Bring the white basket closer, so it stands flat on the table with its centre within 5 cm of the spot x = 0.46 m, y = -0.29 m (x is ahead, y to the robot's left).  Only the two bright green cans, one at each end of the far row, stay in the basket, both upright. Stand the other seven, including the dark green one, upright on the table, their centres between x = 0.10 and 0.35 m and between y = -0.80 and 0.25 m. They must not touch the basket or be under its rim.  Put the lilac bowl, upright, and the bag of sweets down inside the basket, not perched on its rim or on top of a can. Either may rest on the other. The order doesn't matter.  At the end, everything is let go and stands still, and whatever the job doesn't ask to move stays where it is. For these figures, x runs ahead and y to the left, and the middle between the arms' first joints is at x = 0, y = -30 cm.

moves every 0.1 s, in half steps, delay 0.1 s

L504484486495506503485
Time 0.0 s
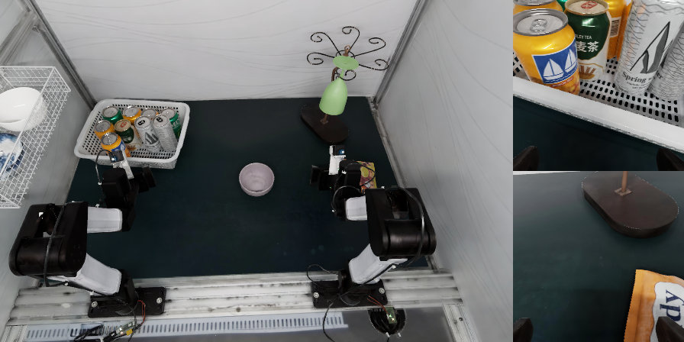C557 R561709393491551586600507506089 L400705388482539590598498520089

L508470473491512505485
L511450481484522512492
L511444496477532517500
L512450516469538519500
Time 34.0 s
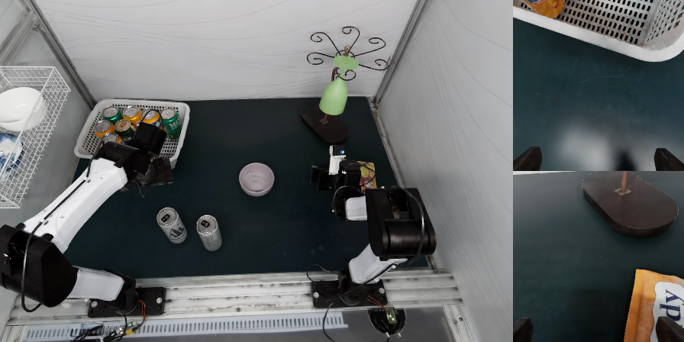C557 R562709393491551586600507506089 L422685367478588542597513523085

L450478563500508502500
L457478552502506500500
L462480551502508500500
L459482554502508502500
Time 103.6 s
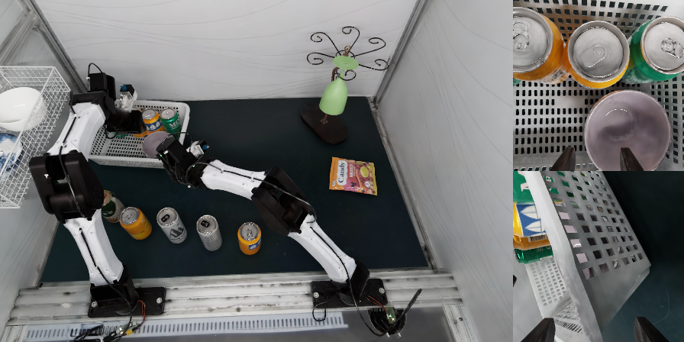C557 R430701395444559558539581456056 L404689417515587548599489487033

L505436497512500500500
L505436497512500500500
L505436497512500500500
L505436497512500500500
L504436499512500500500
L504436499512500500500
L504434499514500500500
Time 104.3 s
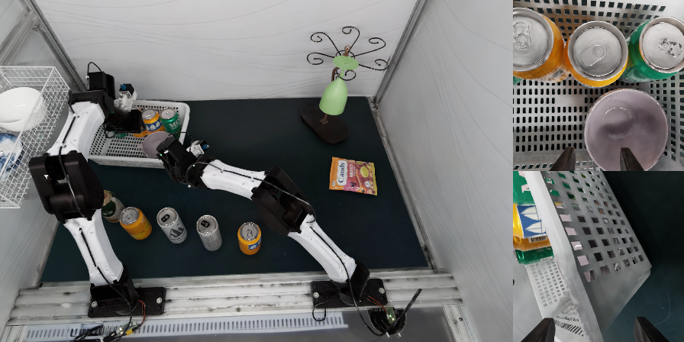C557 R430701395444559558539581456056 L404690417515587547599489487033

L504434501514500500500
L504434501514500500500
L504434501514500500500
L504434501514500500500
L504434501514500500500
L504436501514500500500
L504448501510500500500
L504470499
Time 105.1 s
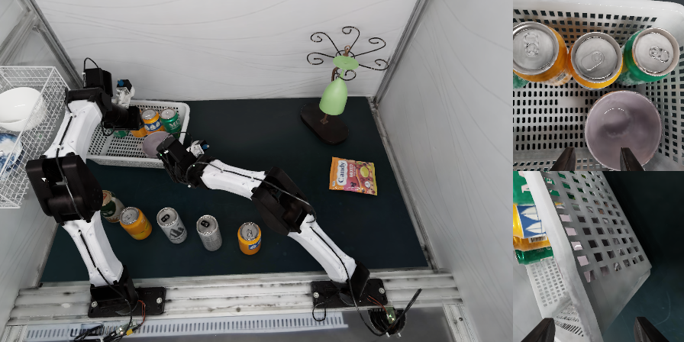C557 R430701395444559558539581456056 L404684417515585551599490487033

L504494499
L505506495
L505504497
L504504499
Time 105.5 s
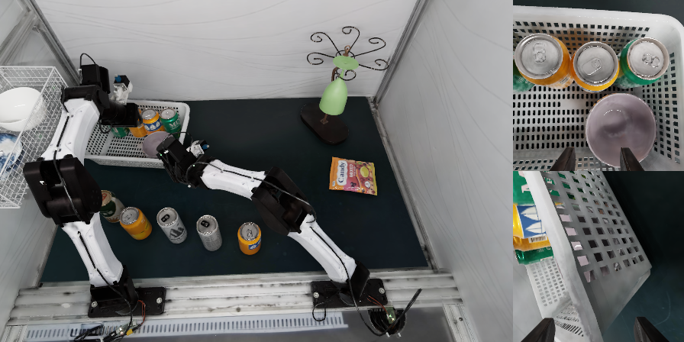C557 R430701395444559558539581456056 L404681417515584552599491487033

L506504499
L504504499
L506504499
L504504499
L504504499
L506504499
R500500498500500500460 L506504499500500498540
R500500498500500500460 L504504499500500498540
R500500498500500500463 L504504499500500498530
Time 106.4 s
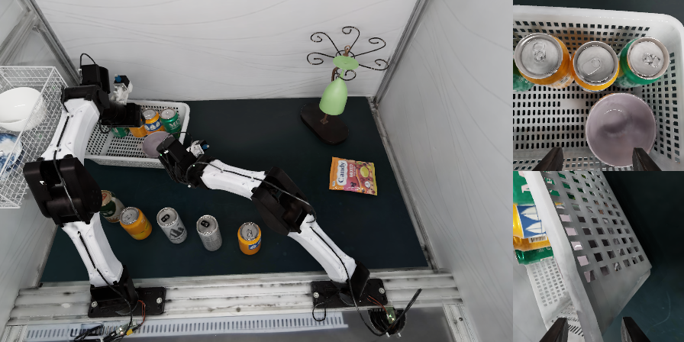C557 R431702395444559558539581456031 L404681417515584552599491487062

R498496502502500500476 L504504499500500498510
R500496502504500501476 L504504499500500498506
R500496502504500501476 L506504499
R500496502 L504504499
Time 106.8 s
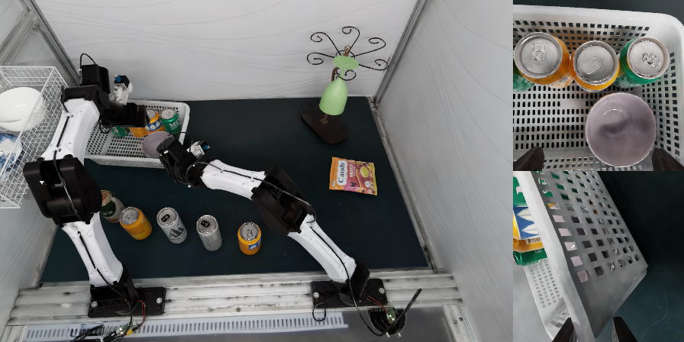C557 R431702395444560558539580455024 L404681417515584552599491487082

R500496502 L504502501
R500496502 L504502501
R500496502 L504500501
R499496504 L504500501
R501496504 L504500501
R507496505504496501490 L504502501
R515496506504494501490 L504502501
R525496506504488501490 L504500501
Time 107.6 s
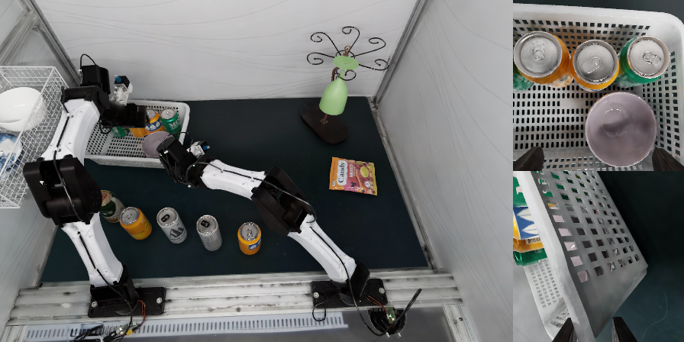C557 R431702395444559558538581455024 L404681417515584552599491487082

R537496508502484498490 L504500501
R550498514503478496490 L504502501
R566498520504474490490 L504502501
R581498527504472486490 L504500501
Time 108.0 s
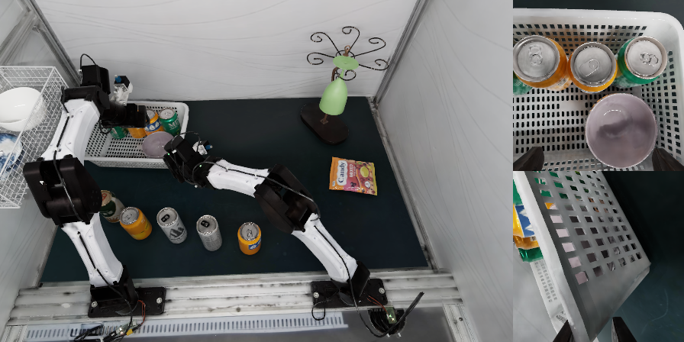C557 R432702395437556553536582457023 L404681417515584552599491487082

R594498535506470485490 L504502501
R606500545508468485490 L504502501
R614500550508466485490 L504502501
R619502555508468485480 L504502501
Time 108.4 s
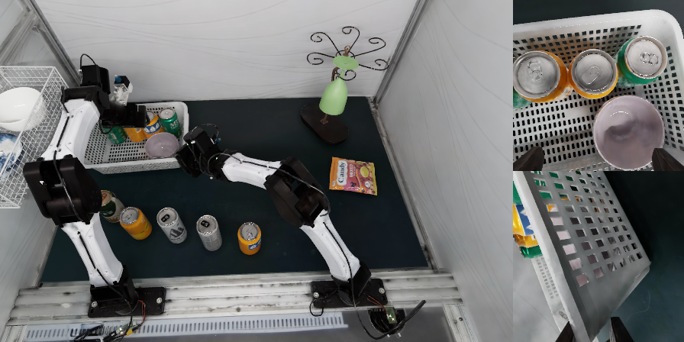C557 R440701397427555541542583463020 L404681417515584552599491487082

R625504558508470485481 L504502501
R629504556508472485482 L504502501
R633506557508472485483 L504500501
R635506555508474485490 L504500501
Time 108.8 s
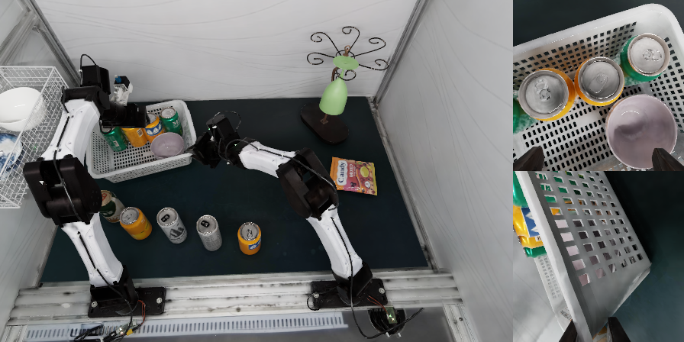C557 R451701403419554525548584474016 L404682417515584552599491487082

R637506554506476485484 L504500501
R500500500500500500485 L500500500
R500500500500500500486
R490500496500504502488
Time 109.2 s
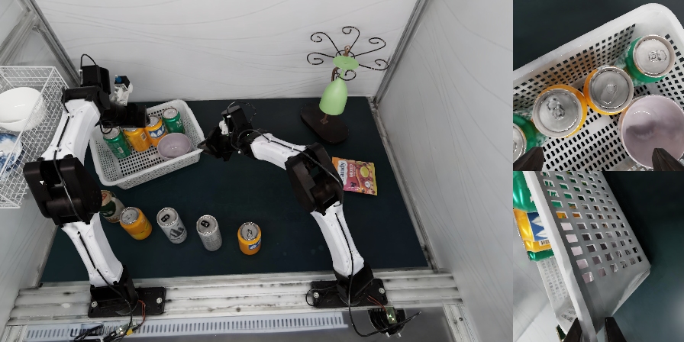C557 R457700406418554520550584479013 L404681417515584552599491487082

R496500501500506502488
R496502501500506502488
R506492499498506490540
R515482496497506479540
R509484497496504473533
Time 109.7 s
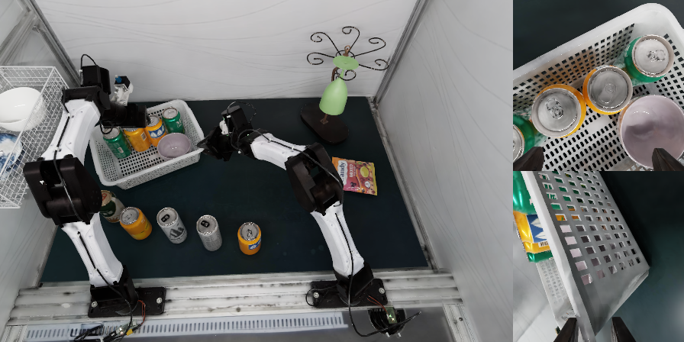C557 R457700407420555522551583478037 L404682417515584552599490487082

R497484495494502473505
R487502490493500481500
R485532481488498484500
R486552474484498487500
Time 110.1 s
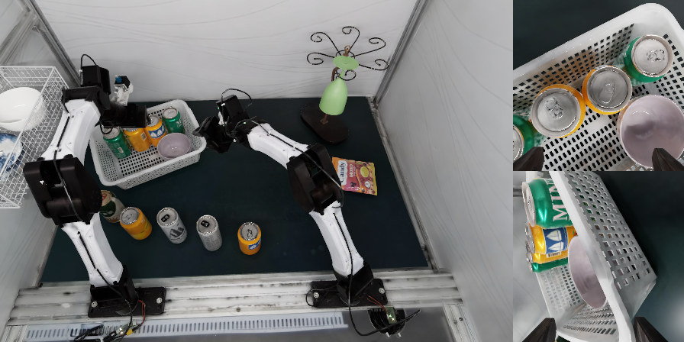C557 R457694410425561526558579480055 L404682417516584552599490487082

R485544479487498492500
R482524485491498495500
R479508489494498499500
R479502491
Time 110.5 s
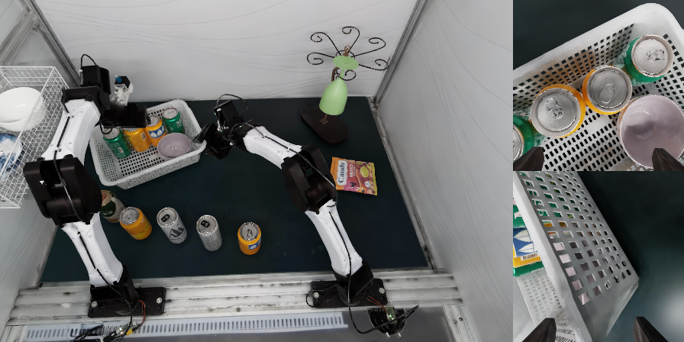C557 R456701410428565524561576478055 L404682417516584552599490487082

R484502485494498499500
R486504484494498499500
R489504482492498499500
R491504482492498499500
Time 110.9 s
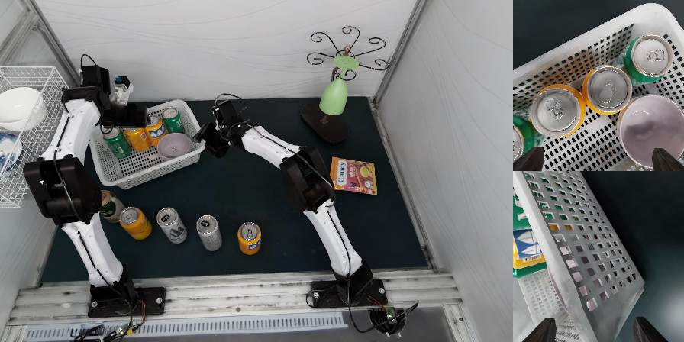C557 R455701410428565524561576478055 L404682417516584552599490487082

R491502482492498499500
R490502484494498499500
R490504484494498499500
R491504482494498501500
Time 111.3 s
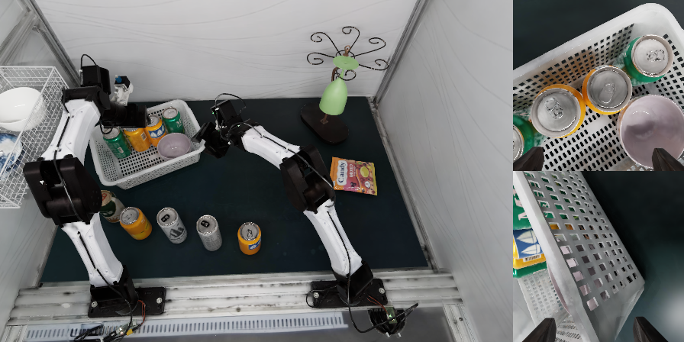C557 R455701410428565524562576478055 L404682417516584552599490487082

R491504482494498501500
R491504482492498501500
R491504482492498501500
R491504482494498501500
R491504482494498501500
R491504482492498501500
R491504482492498501500
R491504482494498501500
R491504482494498501500
R491504482494498501500
R491504482492498501500
R491504482492498501500
R490504484494500501500
R492504485494500501500
R494504487494500501500
R494504487494500501500
R494504487494500499500
R494504487494500501500
R496504487494500501460
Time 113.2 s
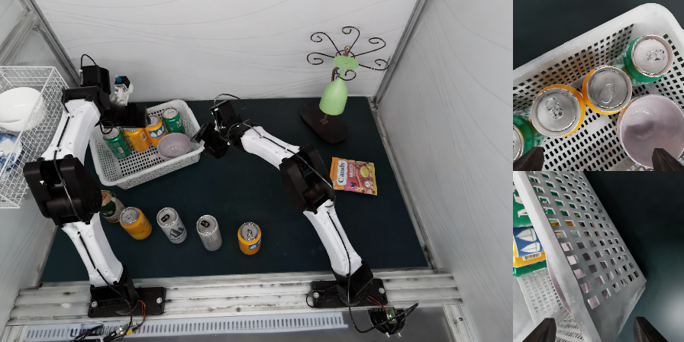C557 R454701410428565523562576478055 L404682417516584552599490487082

R496504487494500501460
R494504489494500501464
R485492492495500505477
R485490492495500505477
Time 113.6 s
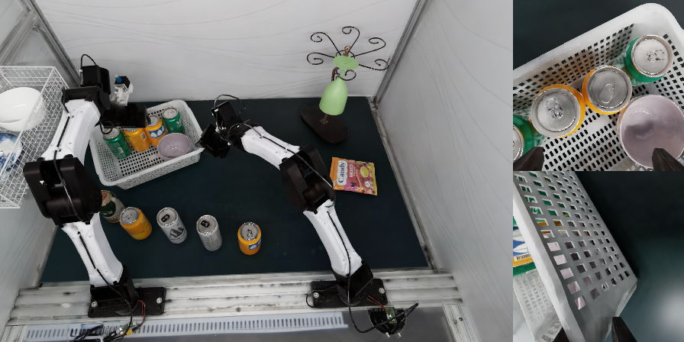C557 R455703409430567523564574478024 L404682417516584552599490487082

R485490492495500505477
R485490492495500507490
R485490492493502507490
R485492492493502507490
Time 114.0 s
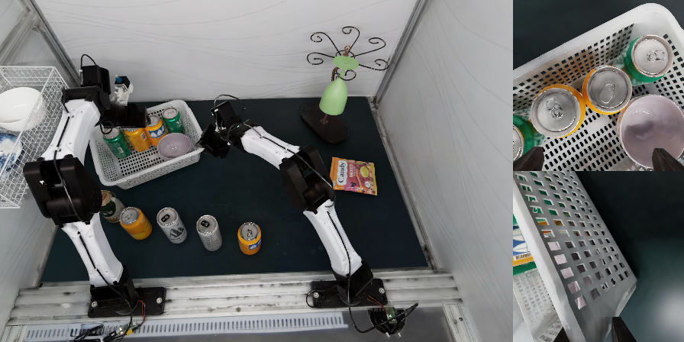C557 R455703409430568523564574479023 L404682417516584552599490487082

R485490492493502507490
R493492491493500507490
R501492492493498507490
R515492492493496507490
R528492492493494507490
R538492490491490507490
R552492492489490506490
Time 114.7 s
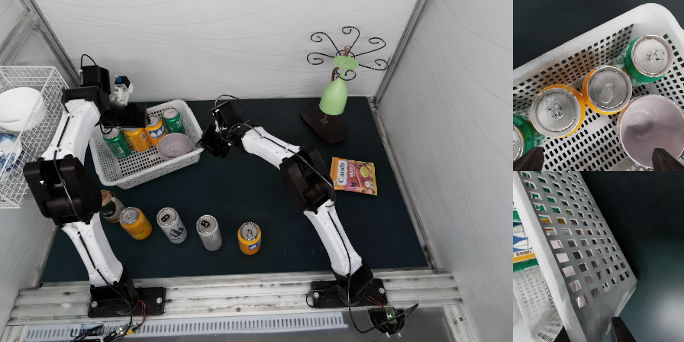C557 R455703409429566522564575483023 L404682417516584552599490487082

R566494494485490504490
R580494496482492501490
R593494498478494499490
R607496502476494496490
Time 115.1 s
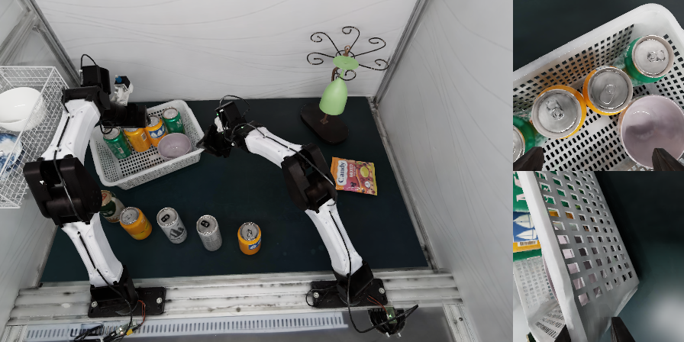C557 R457702409425563518563577492022 L404682417516584552599490487082

R613496503478494497490
R616496506478498497490
R620496509479500495490
R624496511479500495490
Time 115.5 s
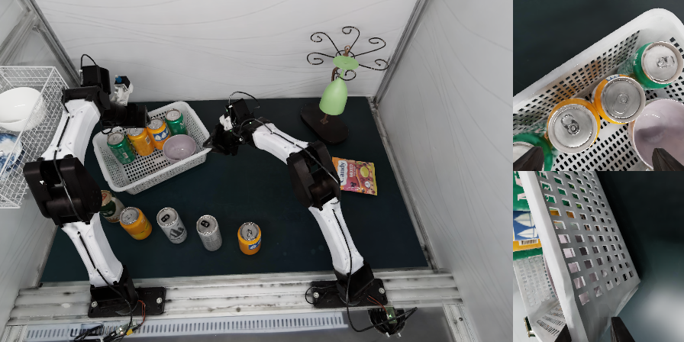C557 R463702409423563511563578497022 L404682417516584552599490487082

R625496513479502495490
R627496514479504493490
R631496514479506493490
R633496515479508493490
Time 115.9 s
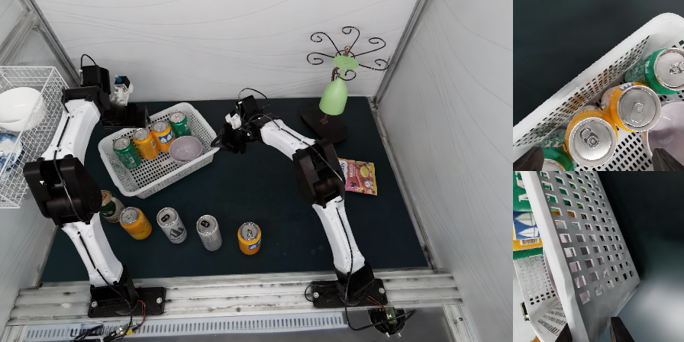C557 R469702409422562506562578501021 L404682417516584552599490487082

R635496515479510493490
R638498513479510493490
R640498514477512492490
R640498510477514492490
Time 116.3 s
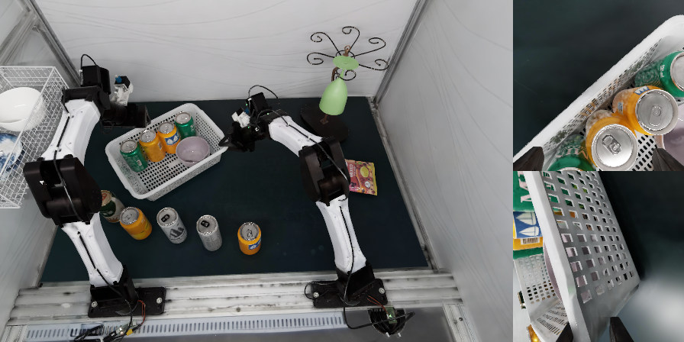C557 R476702410421562502562578505020 L404682417516584552599490487082

R640498508477516492490
R643498506477518492490
R641500502475518492490
R642500500475518492490
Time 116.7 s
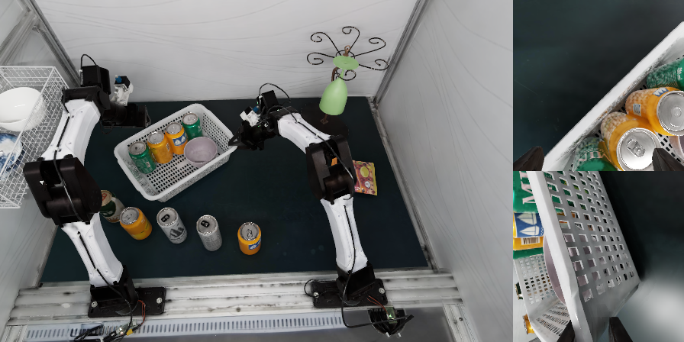C557 R483702411422562501562578508019 L404682417516584552599490487082

R639502493475520492490
R637502489475522494490
R640502485475522494490
R636502483475522494490
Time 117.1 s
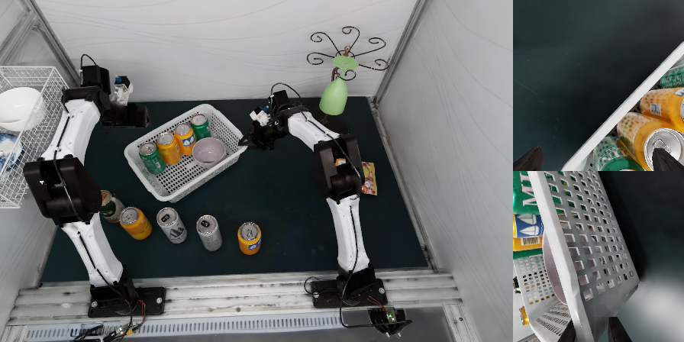C557 R493701410422562502562578508019 L404682417516584552599490487082

R633502478475522494490
R631502476475524494490
R626502473474524496490 L529502494497508504500
R618502472474524496490 L559504487497516506500
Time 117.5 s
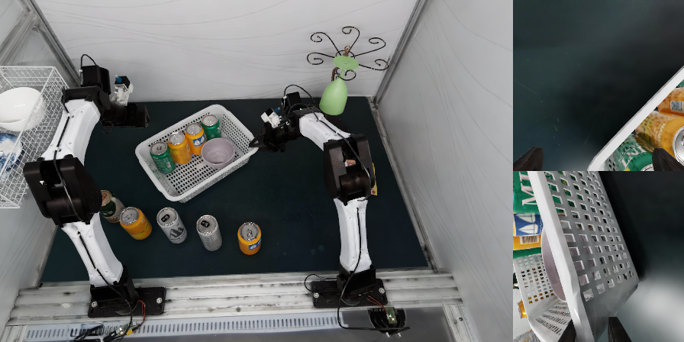C557 R502701409422563503563577506018 L404682417516584552599490487082

R500500500500500500490 L500500500500500500500
R500500500 L500500500500500500500
R493500509 L483498503
R496500510 L487498504
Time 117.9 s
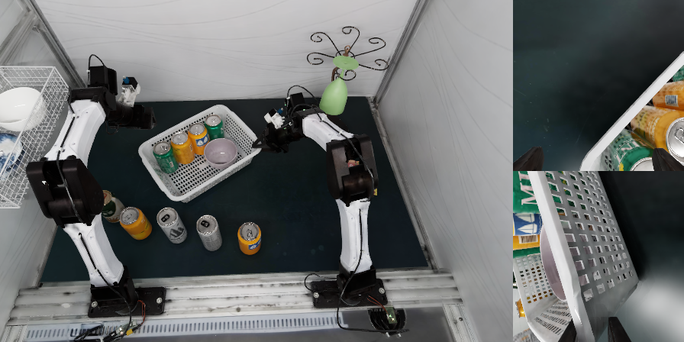C557 R502701408423564504564577506018 L408682416517584551598490484082

R495500509 L497498506
R496500510 L497498506
R496500510 L499498506
R506484499492512501539 L497498506
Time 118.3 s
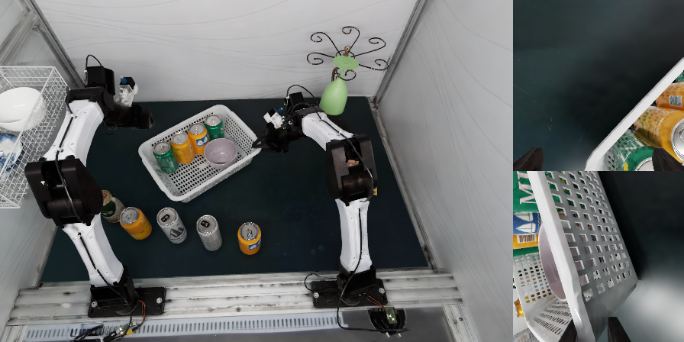C557 R502701408424564503564576506018 L408682416517584551598490484082

R518470489483520495539 L499498506
R513470480479526493530 L497498504
R507468469475526492500 L499498504
R496470471481520495500 L497498506
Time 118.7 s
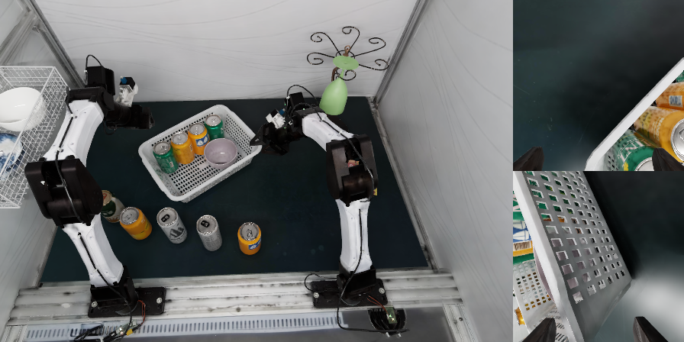C557 R504702408427568506568573496055 L408682416517584551598490484082

R485476479486512500500 L499498506
R481484481490508500500 L499498506
R480488483491504503500 L499498504
R482492485493504503500 L497498506
